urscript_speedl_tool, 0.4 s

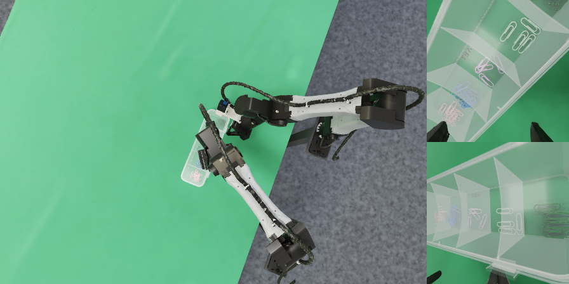R 54 896 109, -59 75 -29, 34 56 76, 2. L 0 873 26, -15 99 7, 96 12 24, 74. Camera 961, 0 100 8, 100 0 0

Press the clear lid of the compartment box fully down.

speedl(in_tool([0.011, -0.049, -0.049, -0.14, -0.12, -0.04]), a=5) # right
rq_move(251) # right
speedl(in_tool([-0.057, -0.004, -0.012, -0.19, 0.44, -0.80]), a=5) # left
rq_move(195) # left
